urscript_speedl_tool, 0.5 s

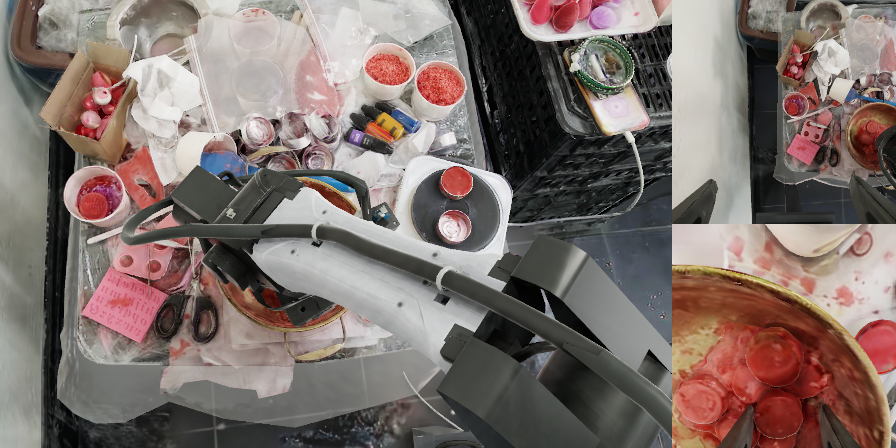R 7 650 134, 22 97 7, 51 -5 -86, 44. L -282 361 144, -2 88 47, 100 -2 9, 92. Camera 678, 5 95 30, 100 -5 0

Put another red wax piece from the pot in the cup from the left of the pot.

speedl(in_tool([0.000, 0.000, 0.001, 0.00, 0.00, 0.00]), a=5) # right
rq_move(135) # right
speedl(in_tool([0.000, 0.000, 0.000, 0.00, 0.00, 0.00]), a=5) # left
rq_move(0) # left
